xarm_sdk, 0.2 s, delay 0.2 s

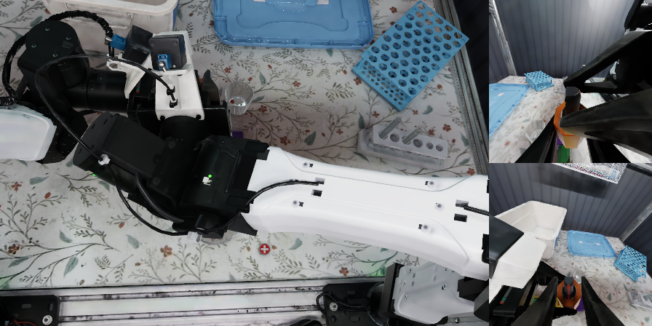R 281 5 230, 94 -10 -32, -4 -98 20, 33. L 282 -3 181, -8 -100 -1, -99 8 10, 36. Camera -1 3 694, 34 -12 -93, -4 -99 11
right.set_servo_cartesian([281.3, 4.5, 230.0, 148.3, -68.1, 27.3])
right.set_gripper_position(305)
left.set_servo_cartesian([281.8, -2.9, 181.4, 95.4, -84.4, -9.9])
left.set_gripper_position(331)

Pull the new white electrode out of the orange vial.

right.set_servo_cartesian([281.3, 5.2, 231.3, 149.2, -68.3, 26.6])
right.set_gripper_position(272)
left.set_servo_cartesian([281.7, -2.9, 181.5, 95.1, -84.5, -9.6])
left.set_gripper_position(0)
